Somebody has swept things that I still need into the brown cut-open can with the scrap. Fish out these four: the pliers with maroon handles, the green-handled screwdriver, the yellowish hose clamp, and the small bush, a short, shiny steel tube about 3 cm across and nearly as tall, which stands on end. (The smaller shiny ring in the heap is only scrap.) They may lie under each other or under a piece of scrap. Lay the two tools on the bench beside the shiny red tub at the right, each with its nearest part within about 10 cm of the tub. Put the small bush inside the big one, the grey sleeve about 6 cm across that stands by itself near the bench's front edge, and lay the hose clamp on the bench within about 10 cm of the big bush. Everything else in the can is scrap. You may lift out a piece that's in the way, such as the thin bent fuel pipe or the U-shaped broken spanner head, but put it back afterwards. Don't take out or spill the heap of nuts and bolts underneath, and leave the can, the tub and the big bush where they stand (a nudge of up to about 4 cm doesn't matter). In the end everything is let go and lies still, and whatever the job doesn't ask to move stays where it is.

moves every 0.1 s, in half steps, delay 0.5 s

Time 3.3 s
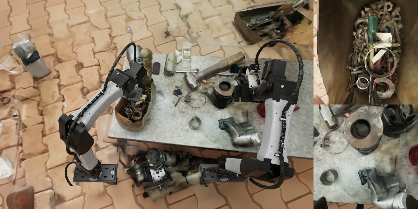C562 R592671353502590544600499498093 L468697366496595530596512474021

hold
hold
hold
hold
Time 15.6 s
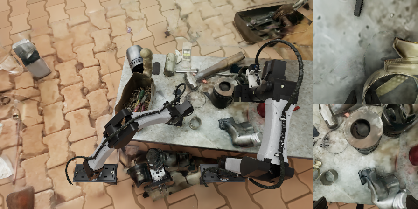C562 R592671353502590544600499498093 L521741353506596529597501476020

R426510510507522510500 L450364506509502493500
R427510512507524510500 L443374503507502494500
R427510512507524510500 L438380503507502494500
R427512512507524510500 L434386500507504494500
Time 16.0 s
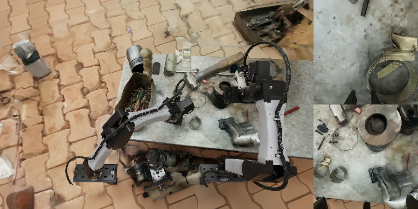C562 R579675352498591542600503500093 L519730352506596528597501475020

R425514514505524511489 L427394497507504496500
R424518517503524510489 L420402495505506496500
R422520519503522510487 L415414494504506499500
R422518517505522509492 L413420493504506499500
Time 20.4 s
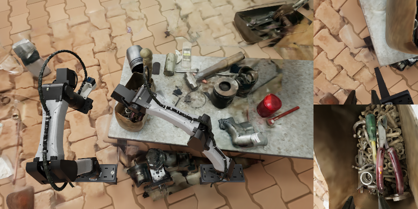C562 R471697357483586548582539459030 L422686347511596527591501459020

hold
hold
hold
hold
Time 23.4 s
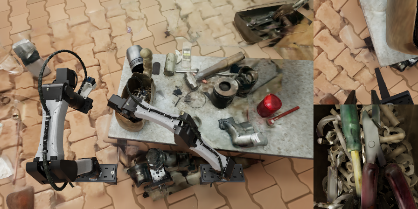C562 R471724363504587549586522454030 L422686348510595528591502459020

R505504503
R504504501
R504504499
R503504497
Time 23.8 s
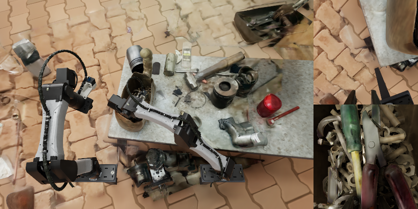C562 R470725363504587549586523454030 L422686348510596528591502459020

R503504495
R503502495
R503504495
R503502495498500499471
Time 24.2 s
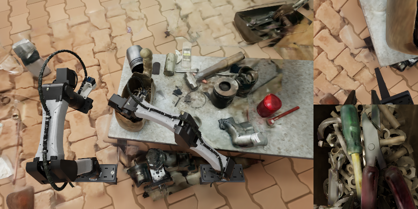C562 R471724364503587549585523453030 L422686348510596528591502459020

R503502495498500499471
R501496510500500500482
R504492522500498500482
R501468520503498503482
R500444521508500508490
R495420514513500511490
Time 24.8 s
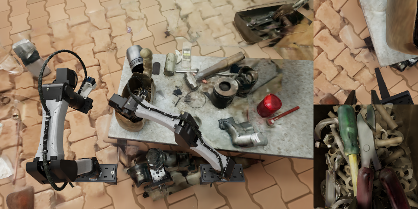C562 R472725364504587549585522453019 L422686348510596528591502459020

R488396508519498516490
R485372504522498521490
R485348504526498526490
R483352507526498526490
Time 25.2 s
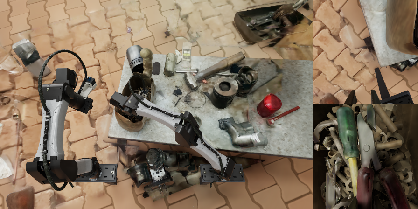C562 R473725365504589546585521452019 L422686348510596528591502459020

R485342506528498527490
R488344503528498527490
R493342498530500527490
R496336495531500529490
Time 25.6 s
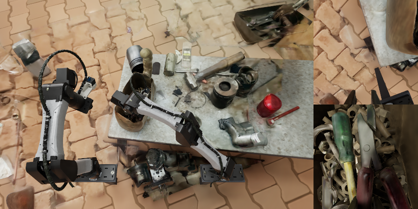C562 R474722365504589546585521451019 L422686348510596528591502459020

R495358495530500525490
R499364490530500525490
R503372487529502523490
R498390492527502522490
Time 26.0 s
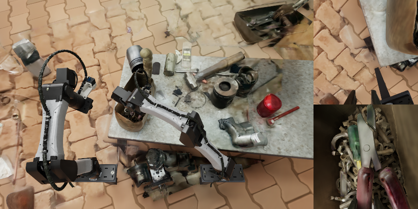C562 R475711365498587549583529452019 L422686348510596528591502459020

R490398503527502522490
R490410507526502520490
R488420510525504516490
R488420510525504516490
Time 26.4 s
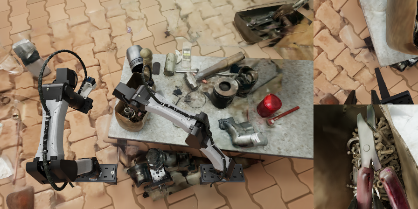C562 R476700362493585552582535454019 L422686348510596528591502459020

R489418511526504518490
R488422510523502516490
R491430511519502516490
R495454512513502511490
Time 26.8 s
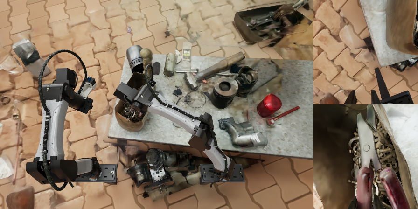C562 R477698361491584553581537455019 L422686348510596528591502459020

R498484509507502502490
R499510504
R498518501
R498518499
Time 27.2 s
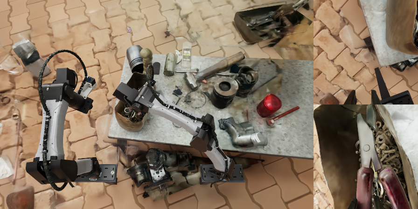C562 R475689361486579559578545457019 L422686348510596528591502459020

R498518499
R498518499
R498518499
R498518499
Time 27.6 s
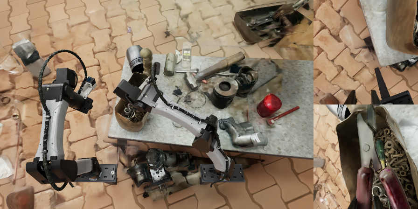C562 R475685363485576563576550459019 L422686348510596528591502459020

R498518499
R499514498
R499506498
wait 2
R521498502
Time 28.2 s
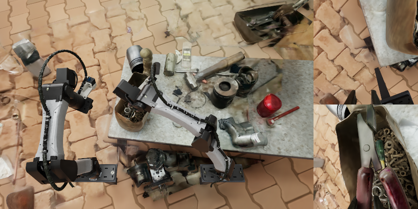C562 R475686363486577563577548458019 L422686348510596528591502459020

R543498507498502501490
R572494511
R586472518500504506490
R594452526503506512490
R591450529506506513490
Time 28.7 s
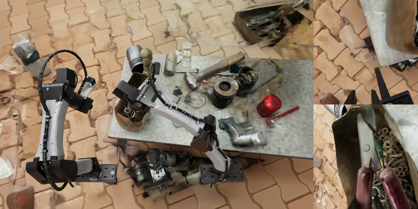C562 R475688363487577562578547458019 L422686348510596528591502459020

R587464524503504512490
R584478520502504508490
R584484518500504508490
R584484518502502508490
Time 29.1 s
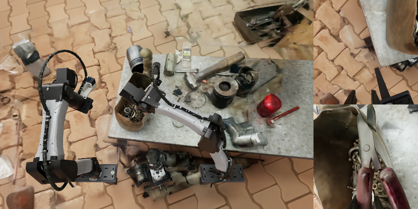C562 R487692363492580559579541455019 L422686348510596528591502459020

R586482518502502508490
R584478518502502508490
R582480519502502508490
R584484518502502508490
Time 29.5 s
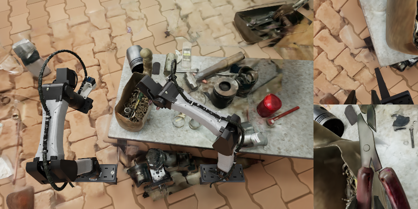C562 R502689367495580560577541452019 L422686348510596528591502459020

R585490516502500508490
R585490516502500506490
R581488517502500508490
R580488517502500508490
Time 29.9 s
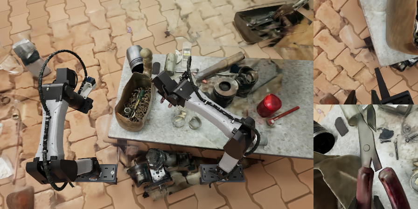C562 R516689370497581559576540449019 L422686348510596528591502459020

R579490515504498507490
R578492514504498505490
R577492514504498505490
R575490517504498505490
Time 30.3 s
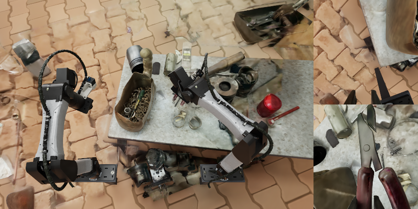C562 R532689372500582557574538445019 L422686348510596528591502459020

R578492518504498507490
R577492516504498507490
R577492516506496507490
R575492517506496507490
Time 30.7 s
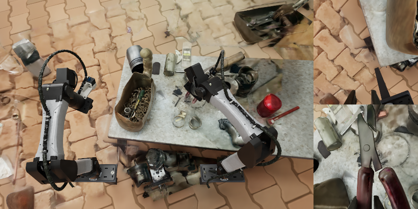C562 R546690375503583556573537442019 L422686348510596528591502459020

R573492517507496504490
R574492519507496504490
R574492519507494504490
R574494519508496506490
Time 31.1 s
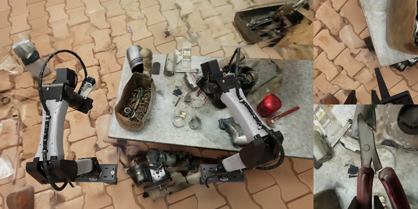C562 R561690377505584554571535438019 L422686348510596528591502459020

R574496521507496504490
R571498526507496504490
R572500528505494505490
R574500534505494505490
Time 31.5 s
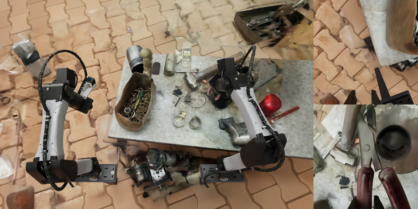C562 R575691379507585553569533436019 L422686348510596528591502459020

R574494536509494504490
R574488536511494503490
R574488536511496503490
R577488539511496503490
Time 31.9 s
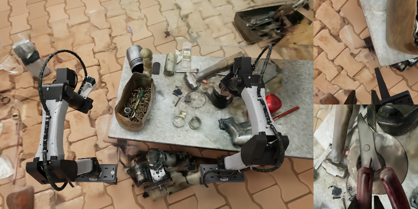C562 R589692380510586551568532433019 L422686348510596528591502459020

R579490538511496503490
R579492536511496503490
R578494534511496503490
R577494533509496502490
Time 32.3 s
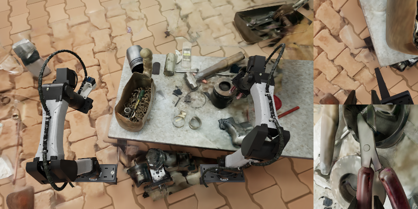C562 R603694382511587549566530431019 L422686348510596528591502459020

R579494532509496502490
R581496530509496502490
R580500526509498504490
R579504524507498504490
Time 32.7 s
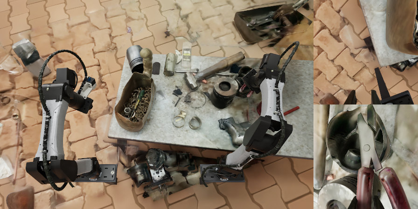C562 R618696385513587547565529429019 L422686348510596528591502459020

R577508524507498504490 L515504502498500501500
R577508524507498504490 L533508505497500503500
R577510522507498504490 L548512509495498505500
R577510522507498504490 L556514514495494505500
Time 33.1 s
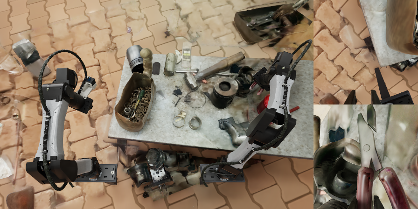C562 R632697389516587547564528428019 L422686348510596528591502459020

R577514522507498502490 L555510518498490507500
R576518520507498502490 L553506521500488508500
R574526519505498505490 L554498522502488508500
R571530518505498505490 L554492524504486507500
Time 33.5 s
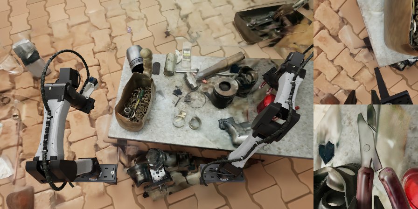C562 R646700391518587546562526426019 L427687348510596526590502457020

R569538516507498504490 L554488524504486507500
R564542513507498504490 L556488522504486507500
R558550513507498504490 L555494518504486507500
R557554518509498504490 L552500515502486508500
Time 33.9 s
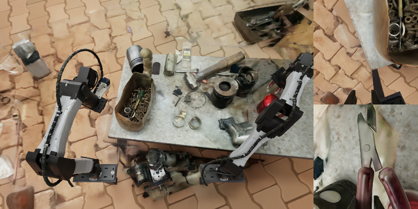C562 R659705394520587544560525424019 L438689349507597522590503456020

R546560516511498503490 L549510513498486509500
R541558520513498501490 L543516513496488509500
R530538519515496500490 L527516509498488507500
R522536519515496500490 L519520507496490507500
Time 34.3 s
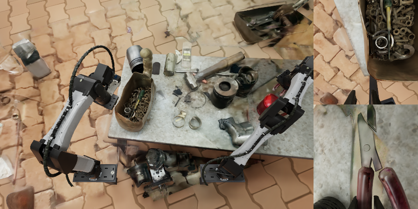C562 R670714394521588542559523423019 L449687352505597524590506457020

R514540515513496503490 L514518506498492507500
R511542511513496503490 L519520507496494507500
R511536511511496503490 L514518506498494507500
R511528511513498503490 L510516508498494507500
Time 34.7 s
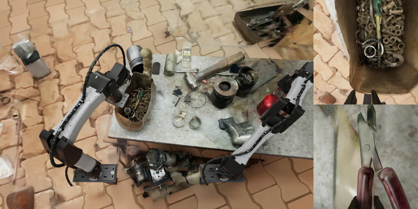C562 R676724395521589540558522422019 L458690354501598522591508459020

R511516511513498503490 L506514507500494506500
R509514510513498503490 L506514507500496506500
R508512508513498503490 L506514507498496507500
R507512509512498505490 L506516507498498507500
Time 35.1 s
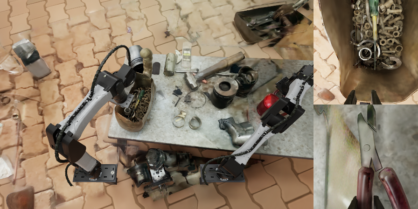C562 R677730395521589541559522422019 L461693354499598519591509460020

R506512507512498505490 L507516509498498507500
R507506509512498505490 L504512505
R507506509512498505490 L502506506
R504506507512498505490 L499500504
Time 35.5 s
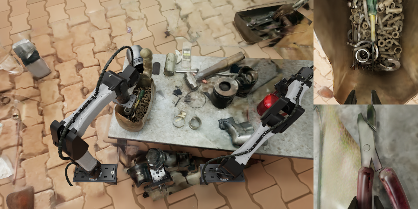C562 R677732395522588541559522422019 L462696355497598517592510461020

R504508507512498505490 L499500504
R504508507512498505490 L499500504
R504504505509498504490 L499500504
R504498505507498502490 L499500504
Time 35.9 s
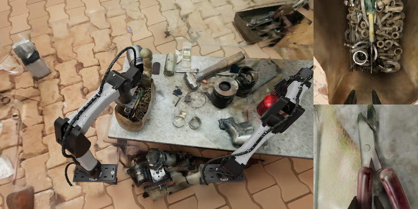C562 R678733395522588541559522422019 L463698355495599515591510461020

R500498506 L499500504
R497500505
R497500503
hold
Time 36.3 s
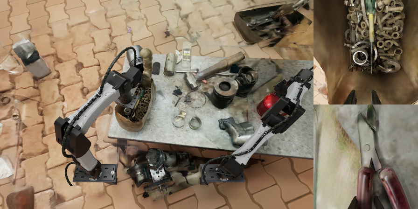C562 R678734395520587544559525423019 L463698355494599515591511461020

hold
hold
L501522502
L499544504500498500500
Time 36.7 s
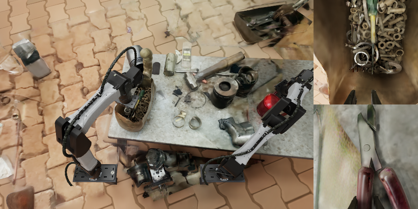C562 R678733396520586546559527424019 L463698356493598516592512462020

L497570505
L495582504499496502500
L496576509
L499566513
L499556513
L498550509502498501500
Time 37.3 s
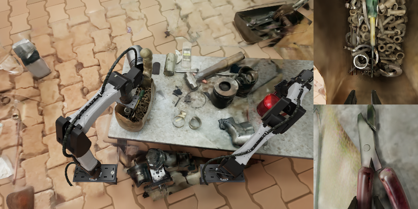C562 R678734396520587546559527424019 L463703356493599515592513462020

L496544507
L495538504
L492534502
L493530498
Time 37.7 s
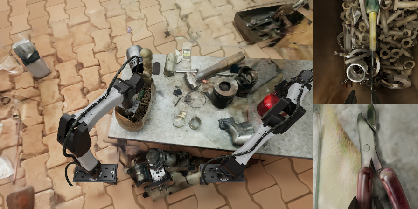C562 R678734396520587546559527424019 L464713357492598516592513463020

L491528496
L490530494
L488532495
L488528495
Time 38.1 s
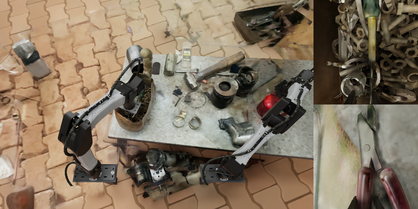C562 R678734396519587546559527424019 L464718358492598517592514463020

L490524492
L489522489494498502500
L488522487492498502500
L488522487492498502500
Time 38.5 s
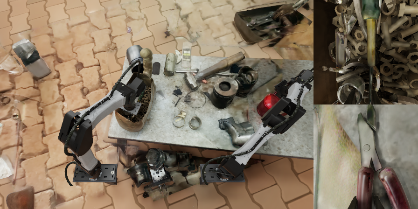C562 R678734396519587546559527424019 L464720358493598518592514463020

L488518487492498502500
L491514490494498502500
L495506495
L496506495
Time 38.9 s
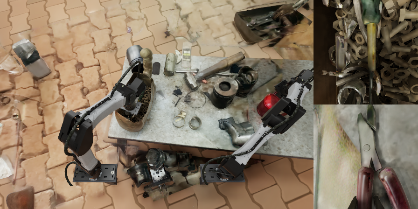C562 R678734396520587546559527424019 L464721359493598519592514463020

L496504495
L496504495
L496504495
L497504497
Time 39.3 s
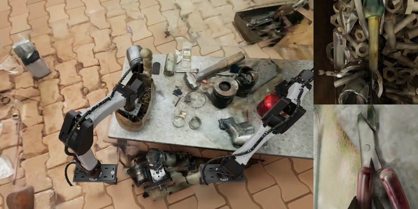C562 R678734396520587546559527424019 L463723359492598518592514464020

L497504497
L497504497
L497504497
L497504497
L497504497
L497504497
L497504497
L498504494498500501479
L498504494498500501479
L500490494496502501491
L500474492497502503491
L506448490499502502491
L510424491
L520400497507502496491
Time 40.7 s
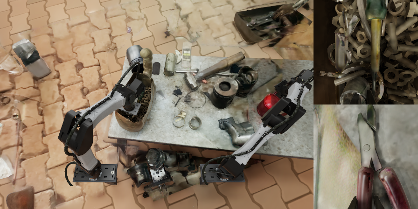C562 R678734396520587546559527424019 L463722359493598518593514465010

L525390499510502493492
L525388491510502493492
L526382489512502492492
L525380487514502492492
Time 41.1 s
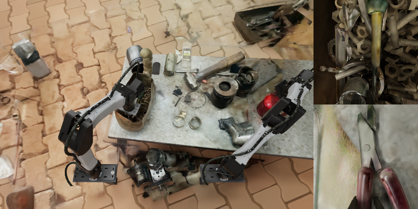C562 R678734396520587546559527424019 L463720357491598515592514465009

L523382485514502492492
L513408488513500494492
L506436490509500495492
L500458492508500498492
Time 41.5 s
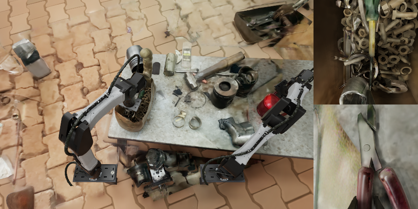C562 R678734396520587546559527424019 L466708358493598518593513465009

L501462496508502498492
L506462500511502495492
L507462502511502495492
L507464502511502495492
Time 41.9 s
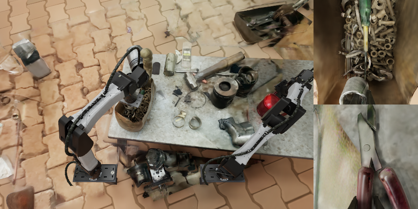C562 R678734396520587546559527424019 L469697357495598520593512466009

L502470501510502497492
L498480501508500498492
L497492503
hold
